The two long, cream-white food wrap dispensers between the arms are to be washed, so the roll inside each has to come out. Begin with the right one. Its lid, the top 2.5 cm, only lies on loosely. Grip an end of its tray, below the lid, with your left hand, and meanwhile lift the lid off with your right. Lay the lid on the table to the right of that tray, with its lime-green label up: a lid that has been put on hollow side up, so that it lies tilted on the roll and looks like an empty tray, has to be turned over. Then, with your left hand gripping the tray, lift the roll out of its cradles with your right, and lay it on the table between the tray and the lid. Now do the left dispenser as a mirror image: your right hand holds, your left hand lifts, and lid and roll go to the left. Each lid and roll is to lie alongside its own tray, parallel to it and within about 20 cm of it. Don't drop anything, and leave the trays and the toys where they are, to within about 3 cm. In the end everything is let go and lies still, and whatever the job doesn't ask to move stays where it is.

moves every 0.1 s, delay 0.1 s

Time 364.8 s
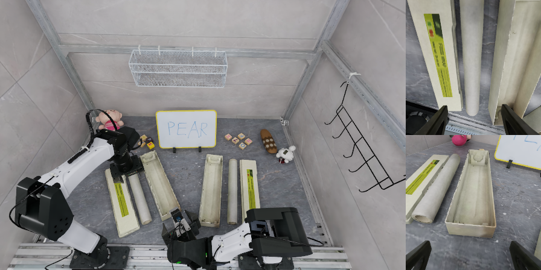C550 R477700311452541577585499553092 L432686345500600498590500545069

hold
hold
hold
hold
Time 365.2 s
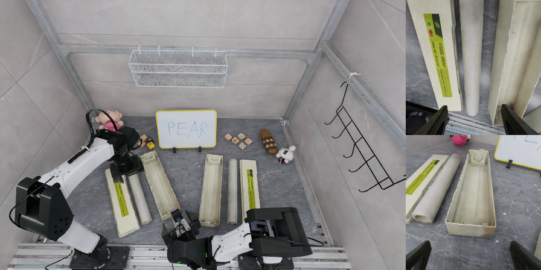C550 R477700311452541577585499553092 L433686345500600498590500545069

done
